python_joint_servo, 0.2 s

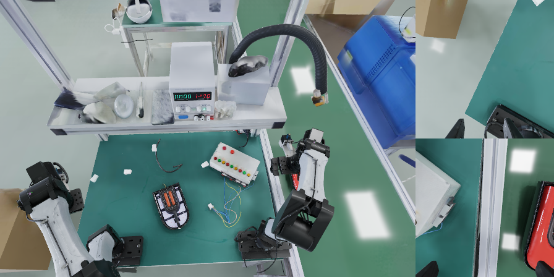R joints -29 79 60 -62 -11 -33, 244 -378 130, 23 9 -97, 9 -99 -7, 94. L joints 35 52 56 -80 -12 14, 107 400 183, 7 32 -94, 40 -88 -27, 39. Camera -111 -50 945, 53 -3 -85, -5 -100 1
right.servo_j([-0.509, 1.383, 1.052, -1.081, -0.194, -0.573])
right.gripper.move(0.094)
left.servo_j([0.614, 0.901, 0.973, -1.390, -0.217, 0.244])
left.gripper.move(0.039)

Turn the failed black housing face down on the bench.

right.servo_j([-0.417, 1.338, 1.020, -1.161, -0.269, -0.496])
right.gripper.move(0.095)
left.gripper.move(0.040)
